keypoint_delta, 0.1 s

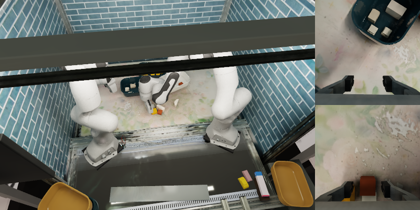R -77 1152 834, 0 100 0, -33 0 94, 52. L -362 1076 943, 0 100 0, 67 0 -74, 55. Camera 1191, 0 81 59, 100 0 0

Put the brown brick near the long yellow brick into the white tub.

R496516502502499495499499504 L500500503503500496497499503
